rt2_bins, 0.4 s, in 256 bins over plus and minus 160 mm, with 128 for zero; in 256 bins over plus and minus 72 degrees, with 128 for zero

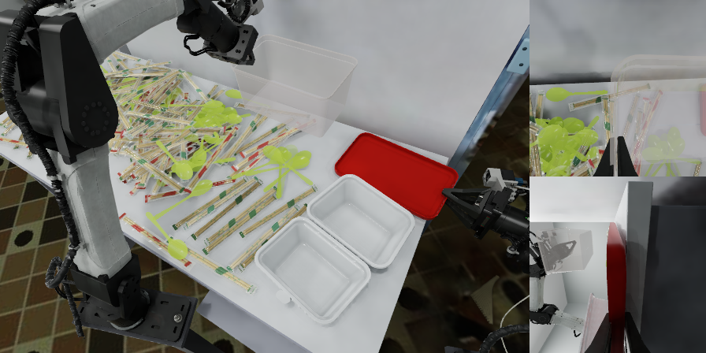R 326 -243 7, 47 88 -6, -2 -6 -100, 12. L 497 188 192, 49 -28 -83, -39 -92 8, 2. Camera -82 -5 583, 57 20 -80, 20 -97 -10

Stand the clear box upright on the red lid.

0 129 127 129 128 128 128 174 128 128 128 128 128 128 255
